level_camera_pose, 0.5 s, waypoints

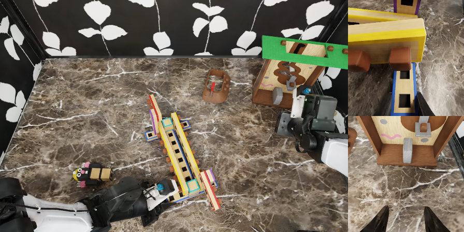R 357 623 372, 12 71 69, 98 1 -19, 49. L -17 687 142, 78 57 26, 34 -4 -94, 31. Camera 712, -1 85 53, 100 1 0
R589656343512571569598501481049 L496672286578557526534496406031

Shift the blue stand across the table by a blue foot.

L501673293566559547560495420000
